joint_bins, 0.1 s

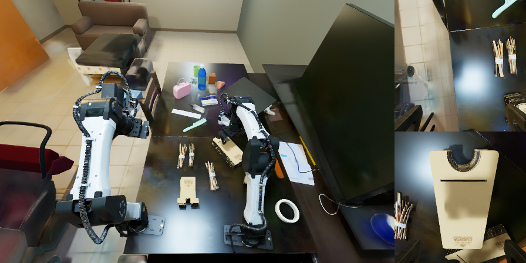R joints 11 128 126 -89 0 -28, 416 -148 137, -1 0 -100, 62 -78 0, 93. L joints 13 78 98 -85 6 11, 273 274 297, 44 -1 -90, 0 -100 2, 94. Camera -111 -1 798, 64 4 -77, 10 -99 3

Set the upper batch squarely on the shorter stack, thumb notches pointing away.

128 128 128 128 128 128 255 128 128 128 128 128 128 255
